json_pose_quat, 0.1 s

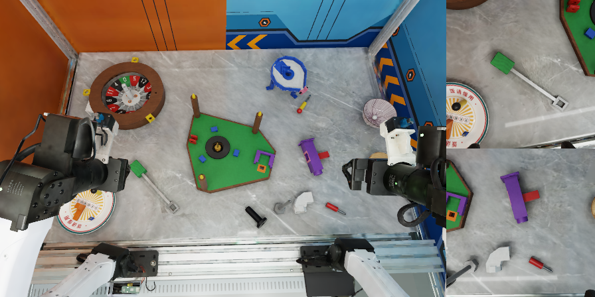R 186 -303 285, 45 5 -89, -3 -100 -6, 93. L 210 256 276, 39 -6 -92, -19 -98 -2, 53. Camera 33 21 837, 36 -1 -93, -3 -100 0
{"right": {"position": [0.186, -0.303, 0.285], "rotation": [0.028, -0.973, 0.021, -0.230], "gripper": 0.093}, "left": {"position": [0.210, 0.256, 0.276], "rotation": [0.009, 0.975, -0.096, 0.200], "gripper": 0.053}}

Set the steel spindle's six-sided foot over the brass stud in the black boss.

{"right": {"position": [0.187, -0.303, 0.285]}, "left": {"position": [0.245, 0.186, 0.266], "rotation": [0.055, 0.946, -0.244, 0.208], "gripper": 0.034}}
